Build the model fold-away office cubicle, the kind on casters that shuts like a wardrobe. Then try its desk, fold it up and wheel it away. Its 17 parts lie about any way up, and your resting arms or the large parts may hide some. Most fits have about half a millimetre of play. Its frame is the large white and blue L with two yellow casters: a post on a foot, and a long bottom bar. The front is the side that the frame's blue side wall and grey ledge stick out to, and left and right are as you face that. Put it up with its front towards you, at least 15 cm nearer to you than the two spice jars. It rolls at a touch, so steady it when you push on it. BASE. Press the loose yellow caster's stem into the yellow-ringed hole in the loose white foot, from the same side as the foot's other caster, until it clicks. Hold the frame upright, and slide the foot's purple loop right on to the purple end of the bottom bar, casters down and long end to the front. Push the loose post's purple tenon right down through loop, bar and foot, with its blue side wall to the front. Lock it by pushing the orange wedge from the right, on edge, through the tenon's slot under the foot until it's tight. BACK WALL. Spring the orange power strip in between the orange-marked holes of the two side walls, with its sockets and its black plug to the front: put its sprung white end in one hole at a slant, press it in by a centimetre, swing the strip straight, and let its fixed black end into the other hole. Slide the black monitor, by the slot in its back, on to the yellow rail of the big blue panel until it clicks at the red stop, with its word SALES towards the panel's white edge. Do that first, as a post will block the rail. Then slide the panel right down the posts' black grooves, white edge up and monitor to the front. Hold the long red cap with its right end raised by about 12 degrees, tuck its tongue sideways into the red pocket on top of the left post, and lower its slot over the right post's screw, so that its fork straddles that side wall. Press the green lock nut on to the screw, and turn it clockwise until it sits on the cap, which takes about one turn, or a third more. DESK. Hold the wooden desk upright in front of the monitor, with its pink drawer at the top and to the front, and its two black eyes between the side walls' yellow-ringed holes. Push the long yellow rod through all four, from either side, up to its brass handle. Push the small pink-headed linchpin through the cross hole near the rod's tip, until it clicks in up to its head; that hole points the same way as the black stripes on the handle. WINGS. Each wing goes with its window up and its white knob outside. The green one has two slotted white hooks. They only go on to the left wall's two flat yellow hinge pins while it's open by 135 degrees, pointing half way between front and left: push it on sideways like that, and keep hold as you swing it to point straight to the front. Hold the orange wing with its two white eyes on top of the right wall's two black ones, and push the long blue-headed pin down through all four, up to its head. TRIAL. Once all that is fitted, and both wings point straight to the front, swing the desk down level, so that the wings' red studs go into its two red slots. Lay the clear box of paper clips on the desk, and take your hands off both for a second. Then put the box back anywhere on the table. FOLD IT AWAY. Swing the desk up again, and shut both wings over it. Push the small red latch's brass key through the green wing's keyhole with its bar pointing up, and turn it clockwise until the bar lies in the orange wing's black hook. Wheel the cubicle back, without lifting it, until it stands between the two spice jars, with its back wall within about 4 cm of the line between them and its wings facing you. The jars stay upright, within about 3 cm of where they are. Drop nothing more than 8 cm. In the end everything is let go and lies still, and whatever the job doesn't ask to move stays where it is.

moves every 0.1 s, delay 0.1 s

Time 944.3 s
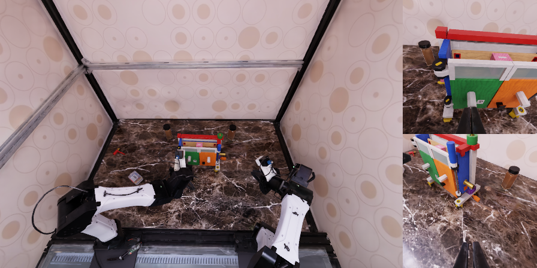C551 R552673337446550568578500562005 L473678355509535593599490494004

L453515507484489495500
L458514506485491495500
L459513506484491494500
L460512506484491493500
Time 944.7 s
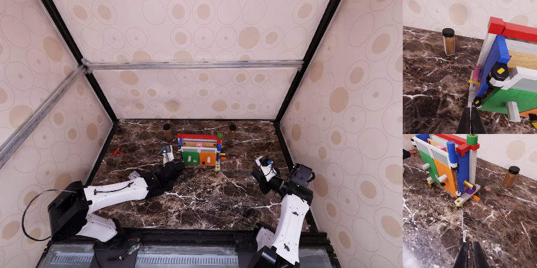C551 R552673337446550568578500562005 L459682360499546589599485509004

L464509506485491494500
L463508506485491493500
L463509505485491493500
L465509504486491493500
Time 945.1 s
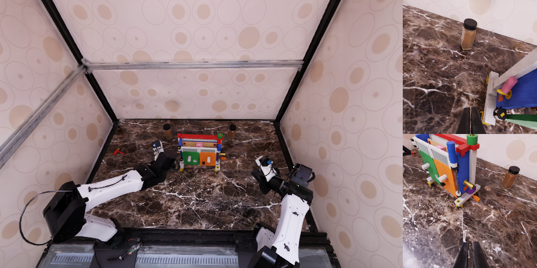C551 R552673337446550568578500562005 L447685365492558581595480524004

L464509504485491493500
L464510505484491492500
L466510504485492493500
L466515503483492494500
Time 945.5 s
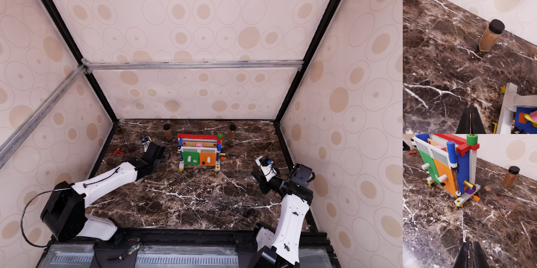C551 R552673337446550568578500562005 L435686370486567573589476539004

L466517502482492493500
L468515502483492494500
L467514502483491493500
L467514501482492492500
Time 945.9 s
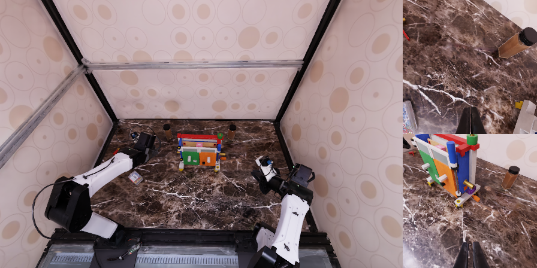C551 R552673337446550568578500562005 L424689375483577562582476551004

L469514500483492493500
L467514500483491492500
L467514499482491492500
L469513499483492492500
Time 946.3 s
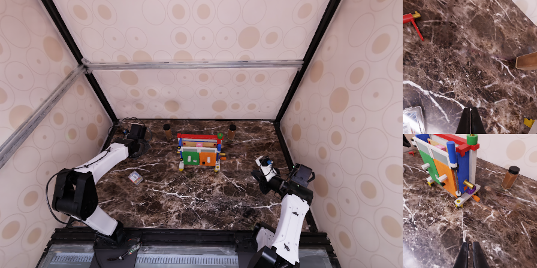C551 R552673337446550568578500562005 L412691380483585550574478564004

L468513499483491492500
L468513498482491491500
L471512497483491491500
L469512496482490491500
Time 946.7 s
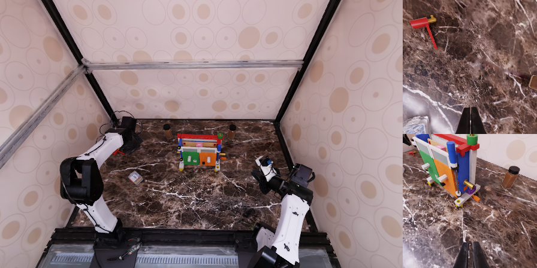C551 R552673337446550568578500562004 L399694386484591538564480575004

L469513494481490490500
L471512494482491491500
L470514491481490490500
L474514487481491490500
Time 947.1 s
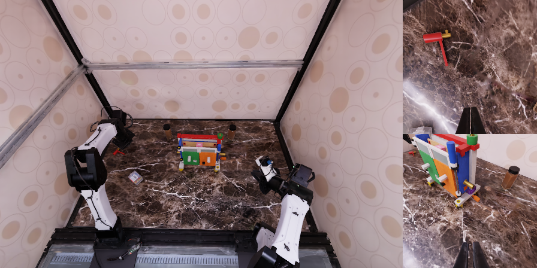C551 R552673337446550568578500562004 L388697391486596526553485583004

L477512487482491490500
L484510484484493492500
L491511482485495493500
L495512481487496493500
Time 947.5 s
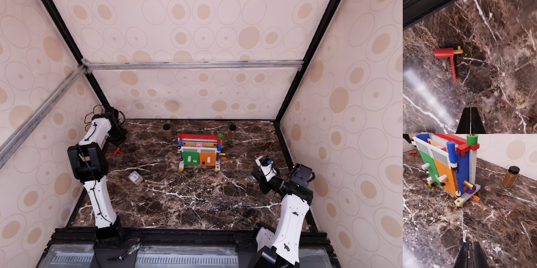C551 R552673337446550568578500562004 L379699393490598517545490589004

L496512483488497494500
L496512484489497494500
L496509485490497495500
L497508485491497495500
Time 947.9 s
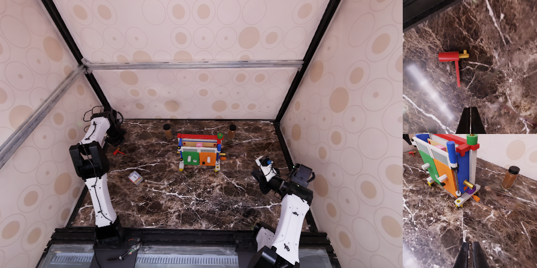C551 R552673337446550568578500562004 L376702394492599512543493590004

L497507485491497495500
L497508486491497495500
L498507486491498495500
L501506484491498496500
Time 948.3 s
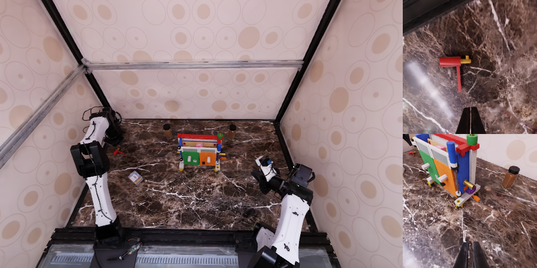C551 R552673337446550568578500562004 L374704394494599510541494591004

L503504483492499496500
L504502483493499497500
L504502484493499497500
L504502484493499497500
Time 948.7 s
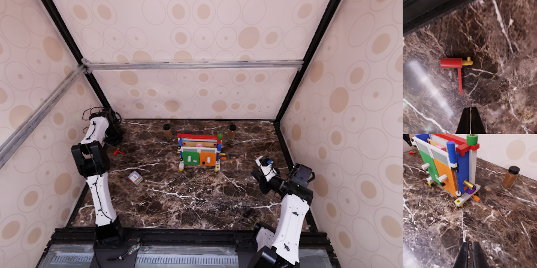C551 R552673337446550568578500562004 L374705394494600508540495591004

L503502486494499497500
L502501490496499498500
L501501493
L501501496
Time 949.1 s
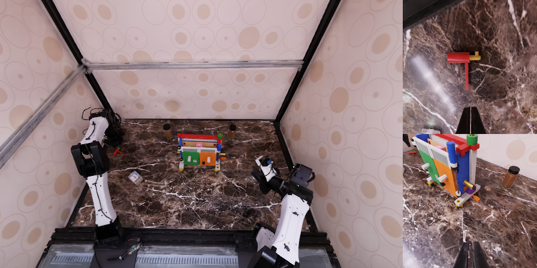C551 R552673337446550568578500562004 L375705391496600503539499592004

L501501498
hold
hold
hold
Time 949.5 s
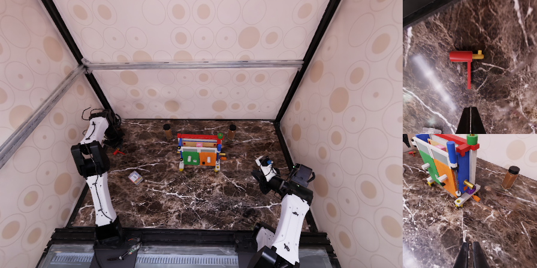C551 R552673337446550568578500562004 L375705390497600502539499592004

L500498501
L500497501
L500497501
L500497502
L500497501
L500497502
L500497502
L500497502
L500497502
L500497502
L500497502
L500497502
L499509502501500500519
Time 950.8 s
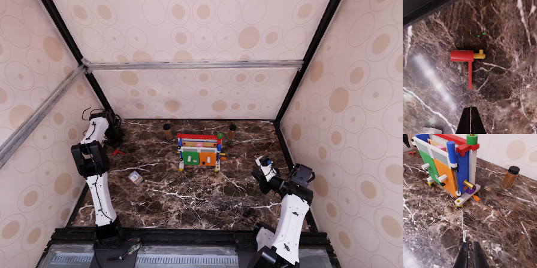C551 R552673337446550568578500562004 L375706390497600502539500592004

L498518502501500501519
L498522501501500501510
L498522501
L497517503
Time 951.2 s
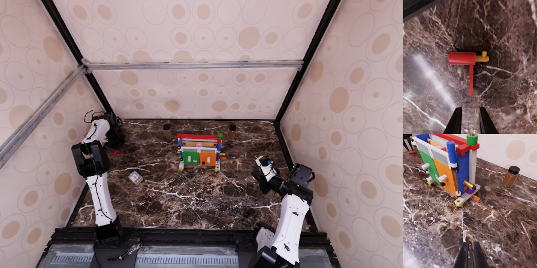C551 R552673337446550568578500562004 L375712389497600501539501592022

L496514504
L496512503
L496509502
L497510501
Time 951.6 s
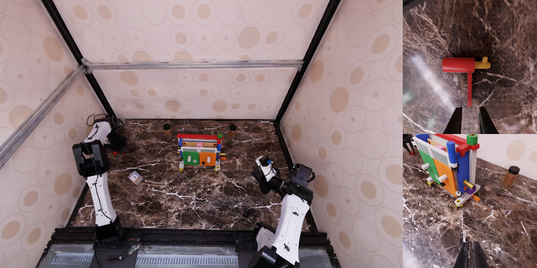C551 R552673337446550568578500562004 L375715390497600502539499592022

L497510500
L497512499
L497513499
L497511498
